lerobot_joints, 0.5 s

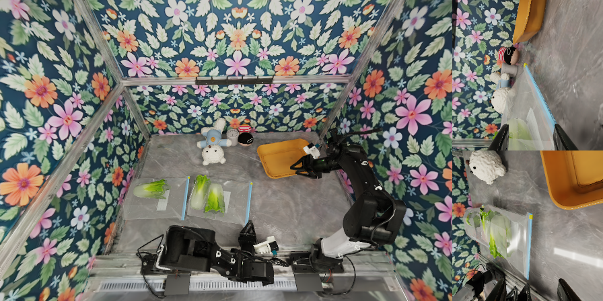R joints -12 91 79 -69 -47 4, 320 -245 215, 24 69 -68, -8 -68 -73, 44. L joints -97 111 46 7 -78 17, 125 -43 81, 96 -22 -17, -22 -22 -95, 40. Camera -124 52 890, 64 1 -77, 0 -100 -1
{"right_j1.pos": -11.9, "right_j2.pos": 90.6, "right_j3.pos": 79.3, "right_j4.pos": -69.4, "right_j5.pos": -47.2, "right_j6.pos": 4.1, "right_grip.pos": 44, "left_j1.pos": -97.2, "left_j2.pos": 111.4, "left_j3.pos": 45.6, "left_j4.pos": 7.4, "left_j5.pos": -77.6, "left_j6.pos": 16.5, "left_grip.pos": 41}

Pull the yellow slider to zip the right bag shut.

{"right_j1.pos": -11.9, "right_j2.pos": 90.6, "right_j3.pos": 79.3, "right_j4.pos": -69.4, "right_j5.pos": -47.2, "right_j6.pos": 4.1, "right_grip.pos": 44, "left_j1.pos": -93.9, "left_j2.pos": 87.0, "left_j3.pos": 49.6, "left_j4.pos": -19.4, "left_j5.pos": -65.0, "left_j6.pos": 7.8, "left_grip.pos": 41}
